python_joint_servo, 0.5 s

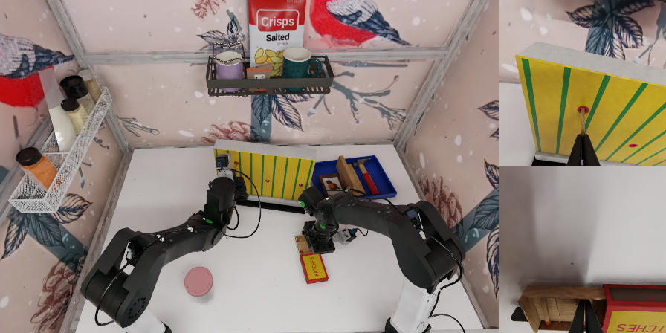R joints 30 106 63 -45 -4 112, 275 -135 18, -1 9 -100, -99 -13 0, 3. L joints -31 94 47 33 -21 -15, 438 109 205, 96 -16 -22, -12 -98 18, 3. Camera -121 64 888, 65 0 -76, -2 -100 -1
right.servo_j([0.516, 1.852, 1.100, -0.782, -0.068, 1.951])
right.gripper.move(0.003)
left.servo_j([-0.544, 1.634, 0.827, 0.576, -0.370, -0.267])
left.gripper.move(0.003)

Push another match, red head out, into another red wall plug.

right.gripper.move(0.000)
left.servo_j([-0.544, 1.654, 0.842, 0.575, -0.373, 0.044])
left.gripper.move(0.000)
